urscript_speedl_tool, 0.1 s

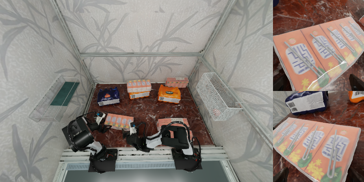R -77 842 298, -49 36 79, 87 29 40, 91. L -251 833 332, 72 55 43, 67 -36 -65, 93. Camera 901, -1 77 64, 100 1 0

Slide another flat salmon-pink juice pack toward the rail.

speedl(in_tool([0.018, 0.070, -0.015, -0.31, 0.13, 0.10]), a=5) # right
rq_move(4) # right
speedl(in_tool([0.053, 0.002, 0.085, -0.25, -0.14, 0.19]), a=5) # left
rq_move(0) # left
